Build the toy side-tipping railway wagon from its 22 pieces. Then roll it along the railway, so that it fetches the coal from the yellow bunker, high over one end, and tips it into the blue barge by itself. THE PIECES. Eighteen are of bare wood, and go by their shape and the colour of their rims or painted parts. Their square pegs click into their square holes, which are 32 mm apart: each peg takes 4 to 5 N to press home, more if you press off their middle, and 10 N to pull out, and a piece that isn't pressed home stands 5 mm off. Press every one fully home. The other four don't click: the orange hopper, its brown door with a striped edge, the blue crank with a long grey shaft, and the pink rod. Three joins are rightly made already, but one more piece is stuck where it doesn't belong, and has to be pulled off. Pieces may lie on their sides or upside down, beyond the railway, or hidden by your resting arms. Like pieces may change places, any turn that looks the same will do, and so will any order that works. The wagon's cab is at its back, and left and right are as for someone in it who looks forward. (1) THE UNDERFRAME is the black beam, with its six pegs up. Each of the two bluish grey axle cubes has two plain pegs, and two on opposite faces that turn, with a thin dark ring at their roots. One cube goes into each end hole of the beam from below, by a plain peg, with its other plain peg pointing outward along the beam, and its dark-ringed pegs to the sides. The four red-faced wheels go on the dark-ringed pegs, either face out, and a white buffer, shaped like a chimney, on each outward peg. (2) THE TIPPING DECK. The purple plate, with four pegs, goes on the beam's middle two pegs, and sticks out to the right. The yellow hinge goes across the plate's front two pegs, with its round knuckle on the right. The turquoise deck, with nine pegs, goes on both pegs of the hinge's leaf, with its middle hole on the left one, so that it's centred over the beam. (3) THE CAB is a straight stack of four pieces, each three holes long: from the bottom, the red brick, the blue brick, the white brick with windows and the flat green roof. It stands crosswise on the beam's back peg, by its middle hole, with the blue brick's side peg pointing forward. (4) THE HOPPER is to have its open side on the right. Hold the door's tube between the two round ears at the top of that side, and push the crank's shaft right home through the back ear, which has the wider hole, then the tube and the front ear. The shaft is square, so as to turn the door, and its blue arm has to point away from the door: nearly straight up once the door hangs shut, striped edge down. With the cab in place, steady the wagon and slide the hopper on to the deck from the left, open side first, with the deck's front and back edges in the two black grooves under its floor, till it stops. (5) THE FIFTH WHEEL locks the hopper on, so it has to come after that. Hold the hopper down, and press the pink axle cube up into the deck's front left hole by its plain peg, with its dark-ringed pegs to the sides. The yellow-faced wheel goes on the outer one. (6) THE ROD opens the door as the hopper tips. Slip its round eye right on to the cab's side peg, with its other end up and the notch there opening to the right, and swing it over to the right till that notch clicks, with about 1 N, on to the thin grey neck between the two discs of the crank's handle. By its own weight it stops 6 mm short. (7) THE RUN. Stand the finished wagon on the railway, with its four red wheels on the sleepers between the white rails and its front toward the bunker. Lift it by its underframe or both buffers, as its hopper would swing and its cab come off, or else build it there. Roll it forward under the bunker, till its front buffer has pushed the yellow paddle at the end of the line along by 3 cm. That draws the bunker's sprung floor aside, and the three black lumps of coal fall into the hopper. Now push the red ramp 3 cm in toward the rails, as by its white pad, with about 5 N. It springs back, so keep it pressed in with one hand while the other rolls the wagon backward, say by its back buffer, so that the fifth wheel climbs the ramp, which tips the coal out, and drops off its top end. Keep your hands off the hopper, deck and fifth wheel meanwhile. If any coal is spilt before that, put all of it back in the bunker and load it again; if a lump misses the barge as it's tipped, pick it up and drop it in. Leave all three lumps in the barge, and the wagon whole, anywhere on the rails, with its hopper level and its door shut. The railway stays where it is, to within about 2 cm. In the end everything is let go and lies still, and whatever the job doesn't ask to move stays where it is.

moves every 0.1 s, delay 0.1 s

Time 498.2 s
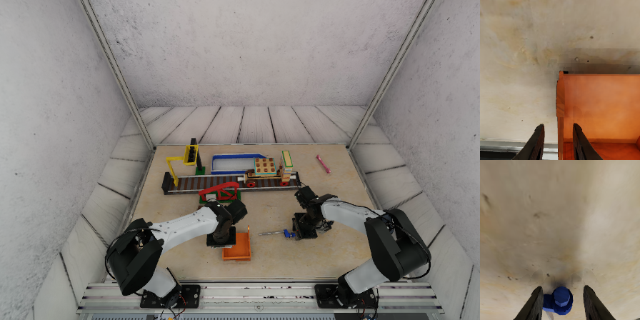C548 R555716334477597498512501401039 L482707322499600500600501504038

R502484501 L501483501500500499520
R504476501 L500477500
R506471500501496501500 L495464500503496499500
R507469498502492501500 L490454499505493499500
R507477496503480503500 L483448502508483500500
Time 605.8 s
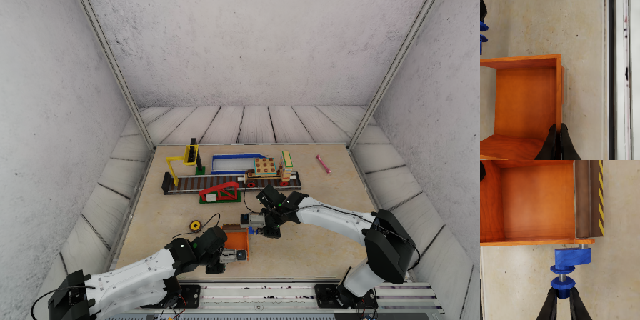C548 R517699332461592500498499600014 L489704310548585520502522403004

R488499506503502501490 L510495498499502495497
R492503510503503500490 L510495498499502495497
R494506498498501499490 L510495498499502495497
R497509487493499498490 L510495498499502495497
R493505484493497500490 L510495498499502495497
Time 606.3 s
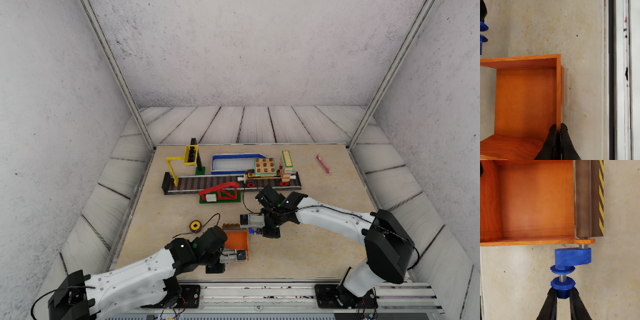C548 R517699332463593501498498600014 L489704310548585520502522403004

R489501481492496503490 L510495498499502495497
R482493488496496506490 L510495498499502495497
R476486496499497510490 L510495498499502495497
R474482507504499512490 L510495499499502495497
R472478518508501513490 L510495499499502495497
R475483521509502511490 L510495498499502495497
R479487524510504508490 L510495498499502495497
R483492519508504506490 L510494499499502495497
R486496515506503504490 L510495499499502495497
R488499513504503503490 L510495498499502495497
R490501510503503502490 L510495498499502495497
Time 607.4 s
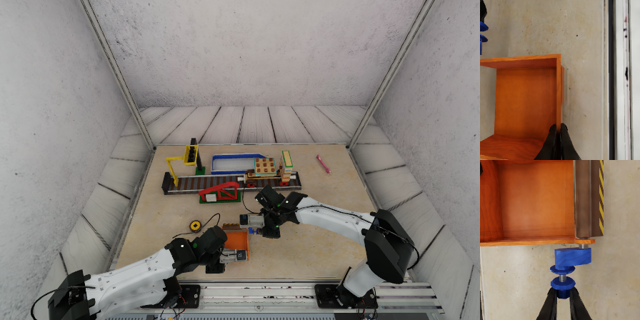C548 R517699332464593501498498600014 L489704310548585520502522403004

R491503509502503501490 L510495498499502495497
R490501507502502503490 L510495498499502495497
R488499506501501504490 L510495498499502495497
R486497504501501505490 L510495498499502495497
R484495503501500506490 L510495498499502495497
R484495502501500506490 L510495498499502495497
R484495502501500506490 L510495498499502495497
R484495502501500506490 L510495498499502495497
R484495502501500506490 L510495498499502495497
R484495502501500506490 L510494498499502495497
R484495502501500506490 L510495498499502495497
R484495502501500506490 L510495498499502495497
R484495502500500506490 L510495498499502495497
R484495502500500506490 L510495498499502495497
R484495503501500506490 L510495498499502495497
R483495503501499505490 L510495498499502495497
R483495503502499504490 L510494498499502494497
R483495503502499504490 L510494498499502494497
R487498508504501502490 L510494498499502494497
R490502512505503501490 L511494498499502494497
R493506501500501499490 L511494498499502494497
R497510489495499498490 L511495498499502495497
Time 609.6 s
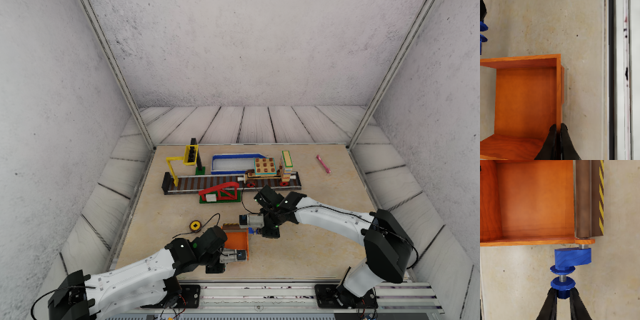C548 R517698332465594502498497600014 L489704310548585521502522403004

R493506485493497500490 L510494498499502495497
R490503481492496502490 L510494498499502494497
R484495487495496506490 L511494498499502494497
R477488494499496510490 L511494498499502494497
R474483505503498511490 L511494498499502494497
R471479516508500513490 L510494498499502494497
R475482520509502511490 L511494498499502494497
R478486525510504509490 L511495498499502495497
R482491520508503507490 L510495498499502495497
R485495517506503505490 L510494498499502494497
R487498514505503504490 L511494498499502494497
R489500512504503503490 L511494498499502494497
R490502511504503502490 L510495498499502495497
R488500509503502503490 L511494498499502494497
R487498507502501504490 L510494498499502494497
R485497505502500505490 L510494498499502495497
R484496503501499506490 L511494498499502495497
R483495502501499506490 L511494498499502494497
R484495502501499506490 L510494498499502494497
R484495502501499506490 L510495498499502495497
R484495503501499506490 L511494498499502495497
R484495502501499506490 L511494498499502494497
R484495502501499506490 L510494498499502494497
R484495503501499506490 L511494498499502494497
R484495503501499506490 L511494498499502495497
R484495502501499506490 L511494498499502494497
R484496503501499505490 L511494498499502494497
R485497503501499504490 L511494498499502494497
R485498503502499504490 L511494498499502494497
R486499503502499503490 L511494498499502494497
R491504504501500500490 L511494498499502494497
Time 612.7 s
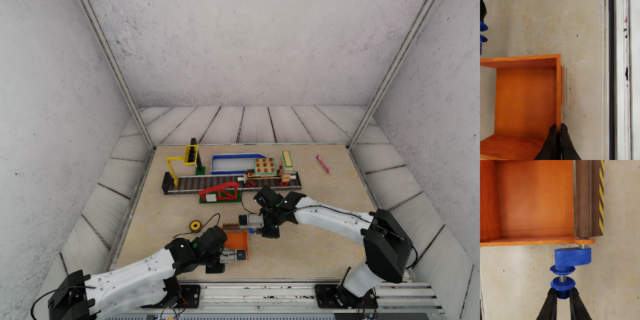C548 R517698332466594502498497600014 L489704310548585521502522403004

R497510504501501497490 L511494498499502494497
R497511494497499497490 L511494498499502494497
R498512484493497497490 L511494498499502494497
R493506484494496500490 L511494498499503494497
R488501484494495503490 L511494498499503494497
R482494494499496507490 L511494498499502494497
R476487503503497510490 L511494498499502494497
R475485513507500510490 L511494498499502494497
R475483522510502511490 L511494498499502494497
R480489522510503508490 L511494498499502494497
R485495522509504505490 L511494498499502494497
R489500516506503503490 L511494498499502494497
R492503511504502501490 L511494498499503494497
R494506507502502500490 L511494498499503494497
R496509504501502499490 L511494498499503494497
R497510503500501498490 L511494498499503494497
R494507503500501500490 L511494498499503494497
R492505503501501501490 L511494498499503494497
R490503503501500502490 L511494498499503494497
R488501503501500503490 L511494498499503494497
R486498503501499505490 L511494498499503494497
R486498503501499505490 L511494498499503494497
R486499503501499504490 L511494498499503494497
R486499503501499505490 L511494498499503494497
R486499503501499504490 L511494498499503494497
R486499503501499504490 L511494498499503494497
R486499503501499505490 L511494498499503494497
R486498503501499505490 L511494498499503494497
R486499503501499504490 L511494498499503494497
R486499503501499504490 L511494498499503494497
R486498503501500504490 L511494498499503494497
R486498503501500503490 L511494498499503494497
R485498503502500503490 L511494498499503494497
R485498503502500502490 L511494498499503494497
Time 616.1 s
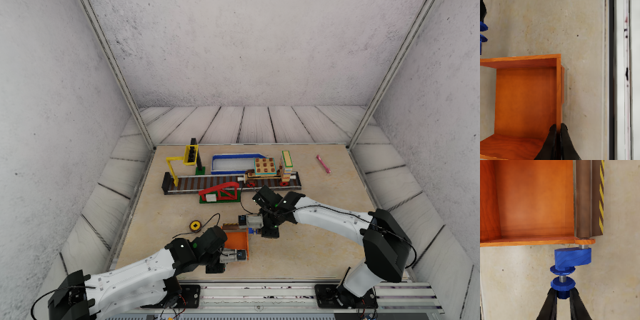C548 R517698332467594503498497600014 L489704310548585521503522403004

R491504502501501499490 L512494498499503494497
R497510500499502496490 L511494498499503494497
R497510491496500497490 L511494498499503494497
R496510482492498498490 L511494498499503494497
R491504484493497501490 L511494498499503494497
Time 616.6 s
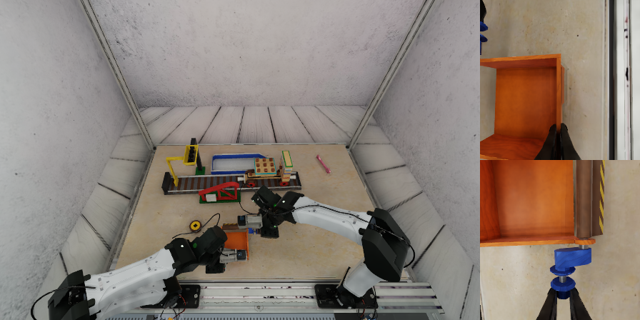C548 R517698332469595503498496600014 L489704310548585521503522403004

R485498486495496505490 L511494498499503494497
R479492496499497508490 L512494498499503494497
R474485506504499511490 L511494498499503494497
R474484515507501511490 L511494498499503494497
R475484524511503511490 L511494498499502494497
R480490522509504507490 L512494498499503494497
R486497520508504504490 L511494498499503494497
R489501513505503502490 L511494498499503494497
R492504508503503501490 L511494498499503494497
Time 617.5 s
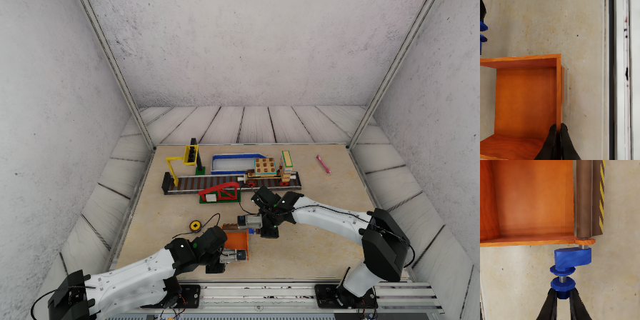C548 R517698332469595503498496600014 L489704310548585521502522403004

R494507504501502500490 L512494498499503494497
R496509501499502499490 L511494498499503494497
R496510500 L511494498499503494497
R494507501499501500490 L511494498499503494497
R492505501500501501490 L511494498499503494497
R490503502500501502490 L511494498499503494497
R488501502500500504490 L511494498499503494497
R486499503501500505490 L511494498499503494497
R485498503501500505490 L511494498499503494497
R485498503501500505490 L511494498499503494497
R485498503501500505490 L512494498499503494497
R485498503501500505490 L512494498499502494497
R485498503501500505490 L511494498499502494497
R485498503501500505490 L511494498499502494497
R485498503501500505490 L511494498499502494497
R485498503501500505490 L511494498499502494497
R485498503501500505490 L511494498499502494497
R489498505502500504490 L508497497499502496497
R494499507502500503490 L504499496499502498497
R499502508503502500490 L503500495498503498497
R505505510503503497490 L502501494498503499497
R505505510503503497490 L502501494498503499497
R504505510503503497490 L502501494498503499497
R504505510503503497490 L502501494498503499497
R502504510503503498490 L503501494498503499497
R499503510503502499490 L503501494498503498497
R496502510504502500490 L504500494498503498497
R493501511504502501490 L505500493498503498497
R490500510504501503490 L505499494498503498497
R487498510504501504490 L505499494498503497497
R485497510504500505490 L506499495498503497497
R485497510504500505490 L506499494498503497497
R483496508503500505490 L506498496498503497497
R482495506503499506490 L506498497499502497497
R482495506503499506490 L506498497499502497497
R483496506503499506490 L506498497499502497497
R483496506503499506490 L506498496499502497497
R482495506503499506490 L506498497499502497497
R482495506503499506490 L506498497499502497497
R483496506503499506490 L506498497499502497497
R482495506503499506490 L506498496499502497497
R482495506503499506490 L506498497499502497497
R487497505502499505490 L504499497499502498497
R490498504501499504490 L503499498
R493499504501498503490 L502500498499501499497
R496500503500498502490 L501500498
R498501503 L500501499500501500497
R499501502
R501501502
R503501502
R503501502
R503502501
